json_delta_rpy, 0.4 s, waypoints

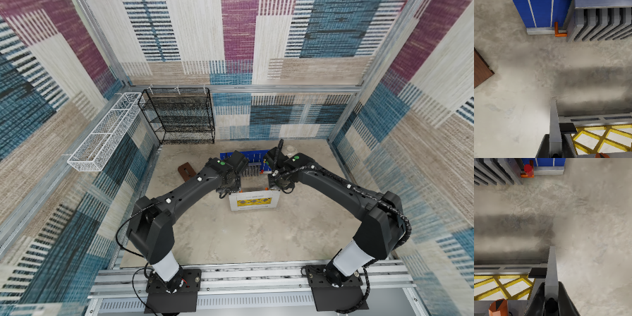R 322 -124 146, 29 -2 -96, 1 -100 3, 10. L 319 85 139, 28 -5 -96, -1 -100 5, 10. Camera -46 56 799, 63 -1 -77, -3 -100 -1

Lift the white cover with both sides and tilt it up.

{"right": {"position": {"x": 1.4, "y": 11.3, "z": -3.1}, "rotation": {"roll": 3.1, "pitch": -2.1, "yaw": 2.0}, "grip": 0.07}, "left": {"position": {"x": -6.5, "y": 0.4, "z": -0.2}, "rotation": {"roll": -0.1, "pitch": -1.9, "yaw": 2.3}, "grip": 0.07}}
